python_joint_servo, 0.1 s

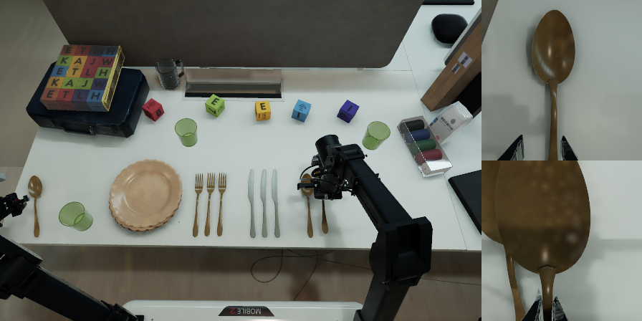R joints 12 110 89 -65 2 12, 365 -221 60, 1 -1 -100, 1 -100 1, 6. L joints 58 122 100 -51 27 36, 307 670 67, 49 -1 -87, 29 -94 18, 24. Camera -2 4 958, 47 2 -88, 3 -100 -1
right.servo_j([0.203, 1.927, 1.546, -1.139, 0.027, 0.215])
right.gripper.move(0.006)
left.servo_j([1.010, 2.127, 1.746, -0.892, 0.469, 0.622])
left.gripper.move(0.024)

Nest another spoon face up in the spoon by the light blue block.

right.servo_j([0.274, 1.967, 1.530, -1.080, 0.028, 0.292])
right.gripper.move(0.000)
